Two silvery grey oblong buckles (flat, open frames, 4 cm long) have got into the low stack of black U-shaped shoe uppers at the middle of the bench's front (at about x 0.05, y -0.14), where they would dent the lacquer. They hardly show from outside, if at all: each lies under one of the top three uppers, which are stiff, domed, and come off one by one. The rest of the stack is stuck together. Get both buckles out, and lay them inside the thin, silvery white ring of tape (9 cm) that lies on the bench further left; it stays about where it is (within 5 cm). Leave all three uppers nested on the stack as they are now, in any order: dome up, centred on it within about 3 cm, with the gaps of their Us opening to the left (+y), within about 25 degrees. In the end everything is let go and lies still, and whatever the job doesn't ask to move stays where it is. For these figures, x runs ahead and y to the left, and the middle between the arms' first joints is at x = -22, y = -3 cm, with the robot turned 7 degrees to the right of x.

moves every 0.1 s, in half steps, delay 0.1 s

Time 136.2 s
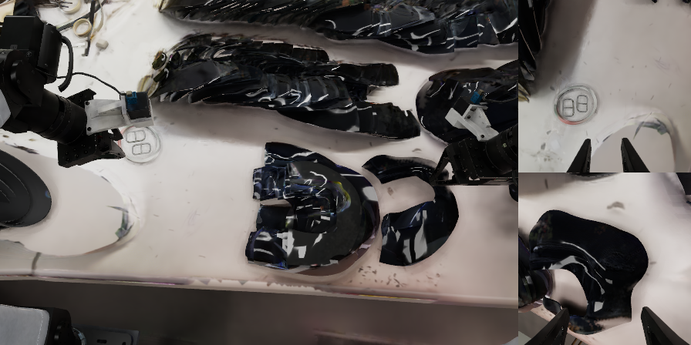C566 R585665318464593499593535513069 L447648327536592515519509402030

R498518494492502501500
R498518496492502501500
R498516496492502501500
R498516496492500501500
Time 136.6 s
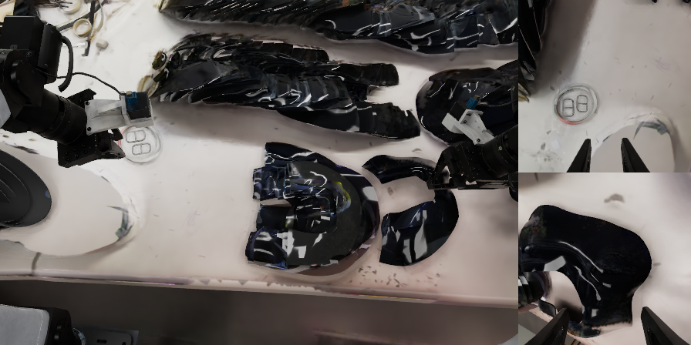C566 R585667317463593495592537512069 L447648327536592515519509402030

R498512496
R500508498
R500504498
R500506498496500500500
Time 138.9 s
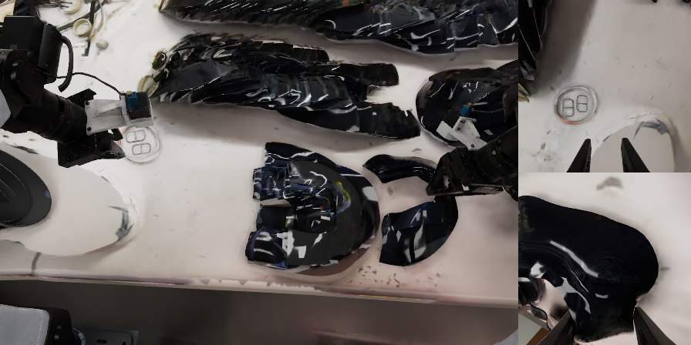C566 R584671315462592491592539510055 L447648327536592515519509402030

R500476502
R500448502502502500500
R500428500500506502500
R486414495502512504500
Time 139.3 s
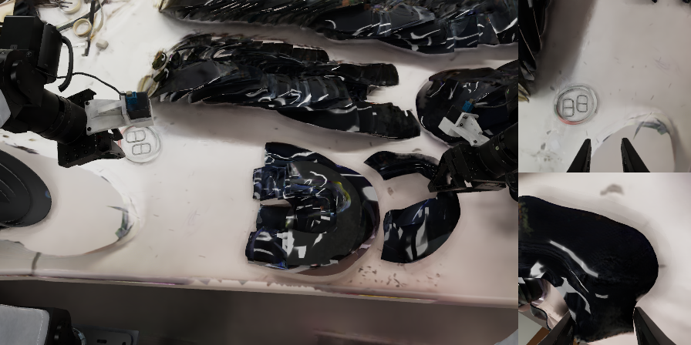C566 R584668316462592490592539510055 L447648327536592515519509402030

R473402492502516506500
R446418482503518508500
R426438480503520508500
R408462477503520510500
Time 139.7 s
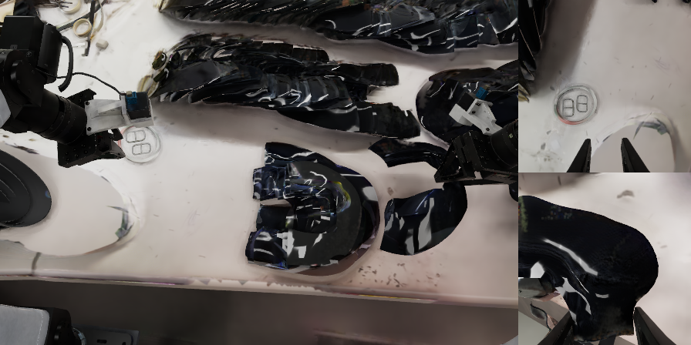C566 R581657316460592493592540504055 L447648327536592515519509402030

R404480476501520510500
R409488485505524510500
R411490493507526509500
R411488495509526509500
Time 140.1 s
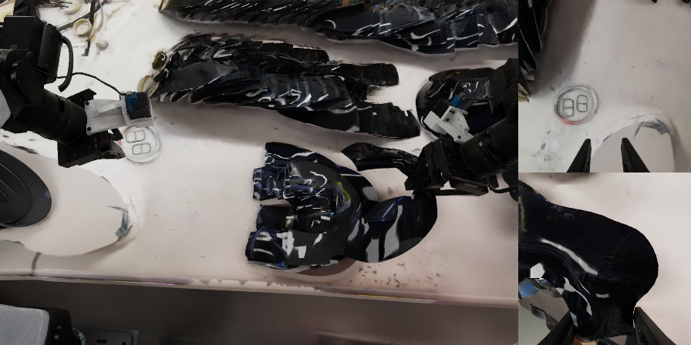C566 R567655310457590493590543497055 L447648327536592515519509402030

R412486499511526509500
R414492501511526511500
R420498503511524511500
R440498507511522509500
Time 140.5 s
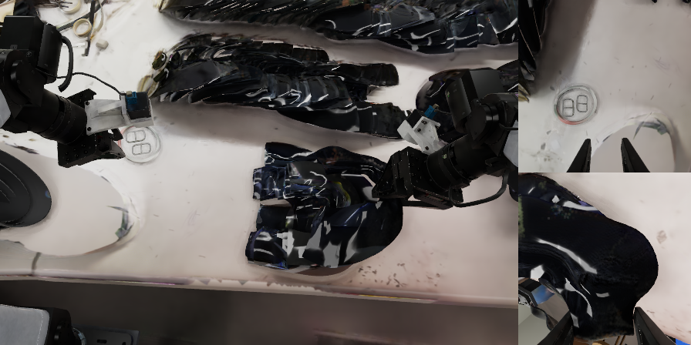C566 R553655307454589497589545489055 L447648327536592515519509402030

R455508514511520507500
R467512517513518507500
R473516514513514507500
R477514514513510507500
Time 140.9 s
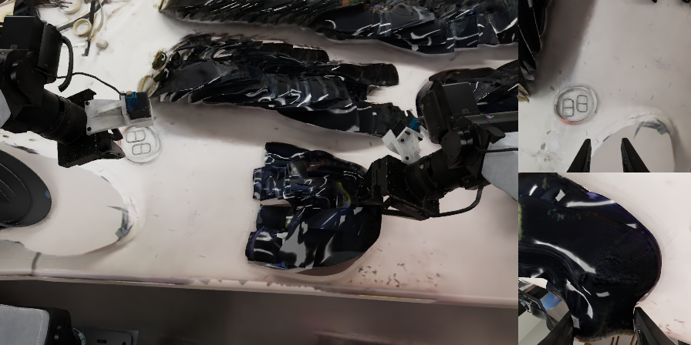C566 R546659305453588499587546481055 L447648327536592515519509402030

R479506516515508507500
R483498517515506507500
R487498515513504507500
R489500515512502505500
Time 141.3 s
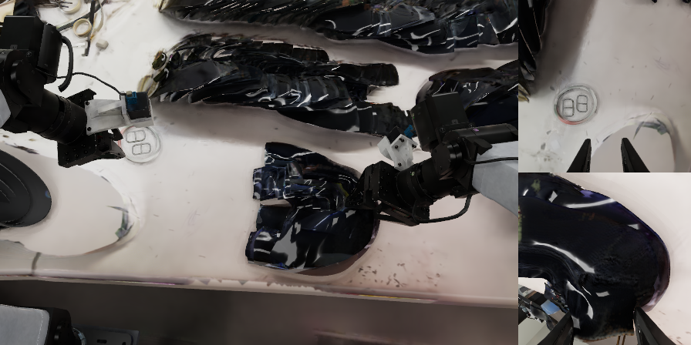C566 R545662305452588502586547479055 L447648327536592515519509402030

R491504513512502505500
R491510509510500503500
R493508509510500503500
R493502511510500503500
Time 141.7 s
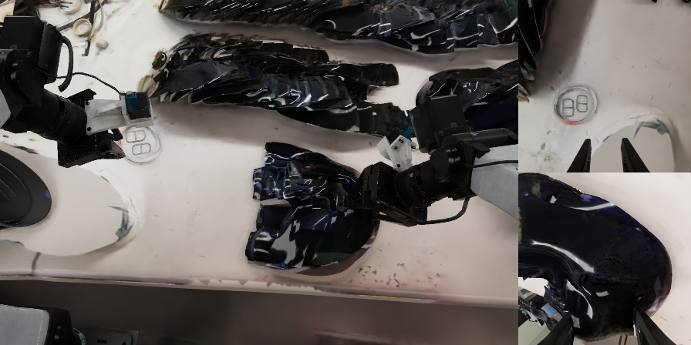C566 R544663306452587503585548479055 L447648327536592515519509402030

R493500511508500503500
R493500509508500503500
R493500507506500503500
R493500507506500503500
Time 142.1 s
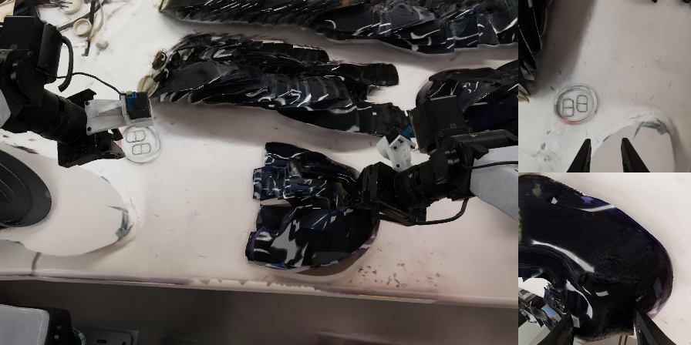C566 R544664306451587504585548479055 L447648327536592515519509402030

R494498504506500503500
R494496504
R496496504
R498494504
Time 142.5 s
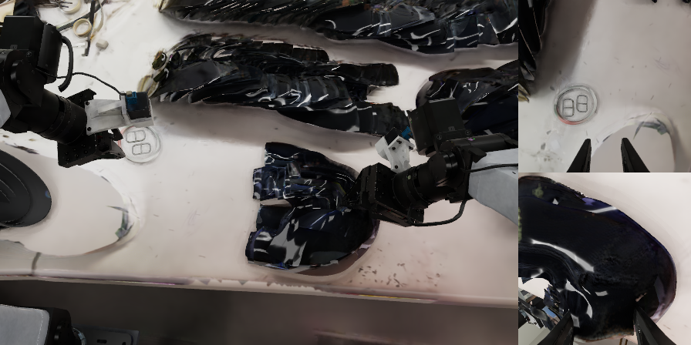C566 R543665306451587506584550480055 L447648327536592515519509402030

R500494502
R500494500
R500496500
hold
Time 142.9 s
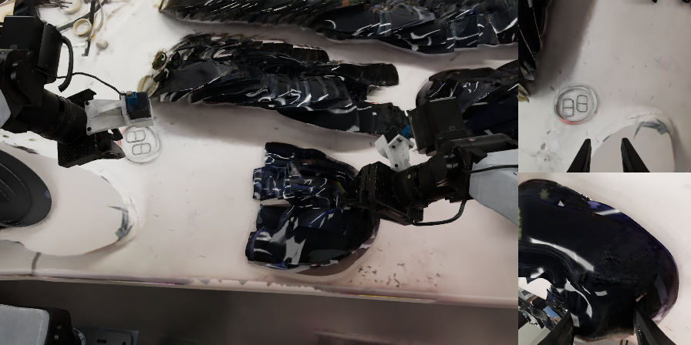C566 R543664307450586507584550481055 L447648327536592515519509402030

hold
hold
R502500498498500500514
R502500498498500500512
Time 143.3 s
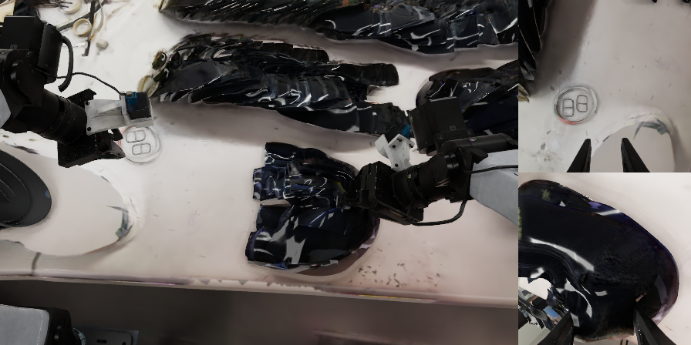C566 R543664307450586507584550481057 L447648327536592515519509402030

R502500498498500498507
hold
hold
hold
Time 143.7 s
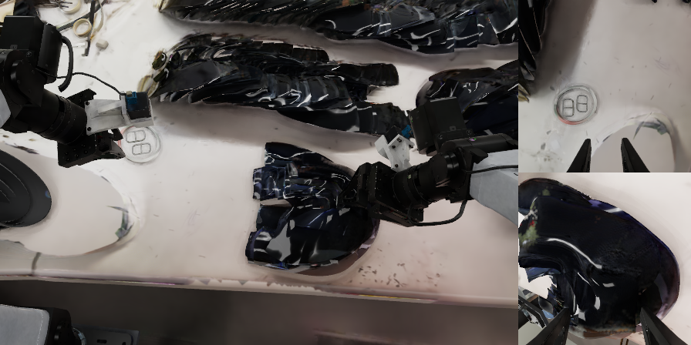C566 R543664307450586507584551480067 L447648327536592515519509402030

R504490502
R506478503
R512450505
R519428507
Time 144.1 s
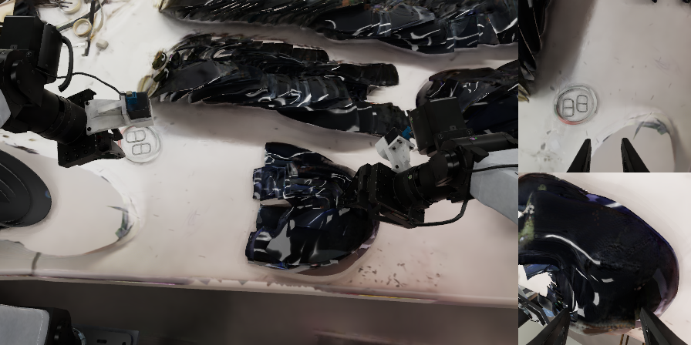C566 R543663306450586505584550479067 L447648327536592515519509402030

R535418505
R550422500
R564438493
R569448488
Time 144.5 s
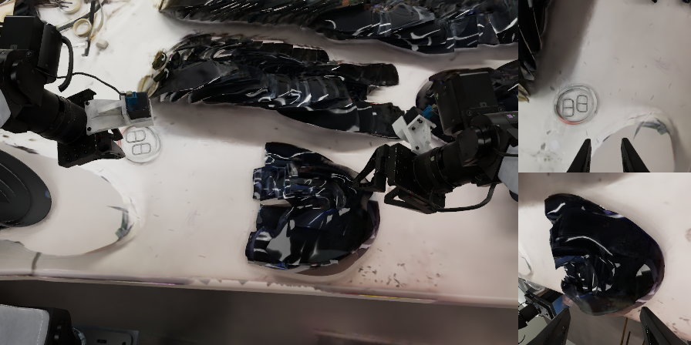C566 R548650309450586509584550480067 L447648327536592515519509402030

R547468486
R525482486498494502500
R505494488498492502500
R499494492
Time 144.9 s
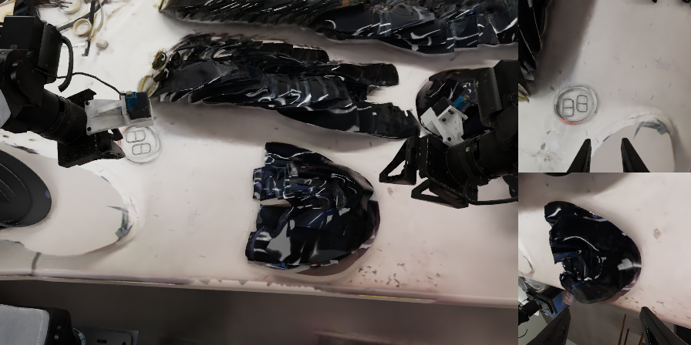C566 R556646308451587508584549479067 L447648327536592515519509402030

R498494496
R498494500
R500496502
R500496504
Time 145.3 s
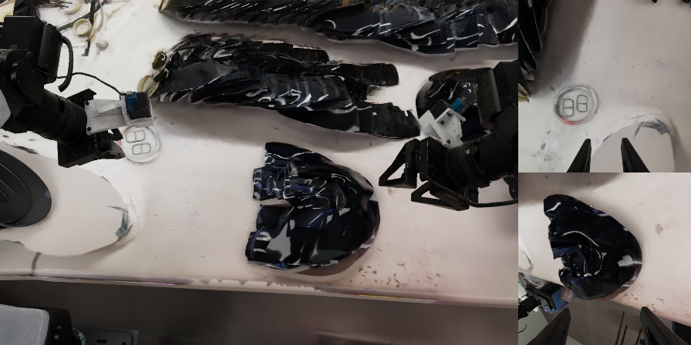C566 R555645307450587506585550481067 L447648327536592515519509402030

R500496504
R502498504
hold
hold
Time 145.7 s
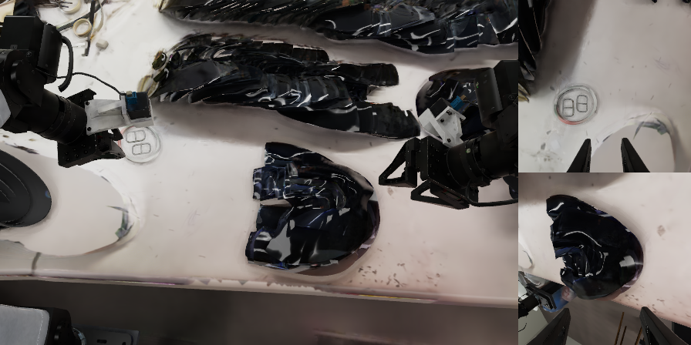C566 R555645307450586507584550482067 L447648327536592515519509402030

hold
hold
hold
hold
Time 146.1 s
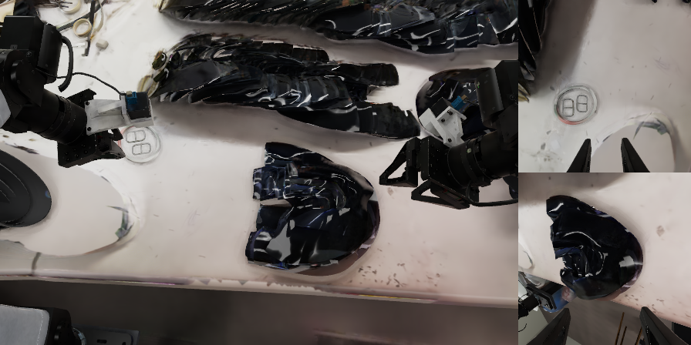C566 R555645307450586507584550482067 L447648327536592515519509402030

hold
hold
hold
hold
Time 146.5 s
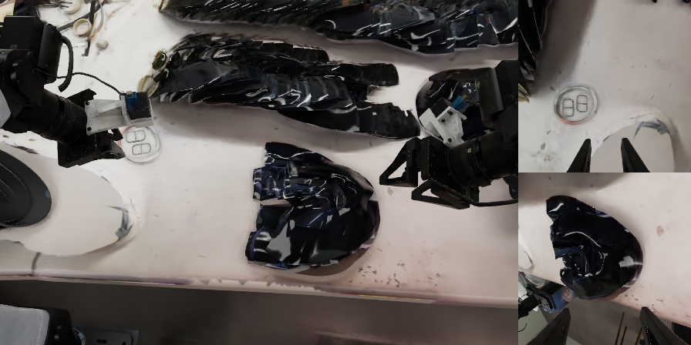C566 R555645307450586507584550482067 L447648327536592515519509402030

hold
hold
hold
hold
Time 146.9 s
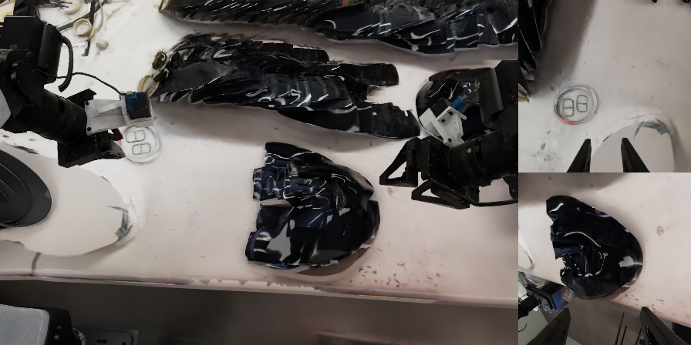C566 R555645307450586507584550482067 L447648327536592515519509402030

done
